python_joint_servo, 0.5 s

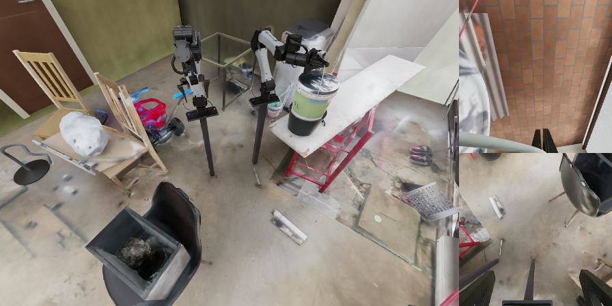R joints -14 76 99 -85 -7 -11, 269 -274 321, 49 0 -87, -1 -100 -1, 92. L joints 6 51 45 13 -27 -87, 318 339 391, 84 54 10, -8 -6 99, 4. Camera 981 -344 810, -59 18 -79, 31 95 -1
right.servo_j([-0.244, 1.324, 1.732, -1.479, -0.124, -0.199])
right.gripper.move(0.092)
left.servo_j([0.108, 0.897, 0.791, 0.220, -0.463, -1.513])
left.gripper.move(0.004)

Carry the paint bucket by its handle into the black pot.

left.servo_j([0.059, 0.881, 0.681, 0.298, -0.518, -1.496])
left.gripper.move(0.000)
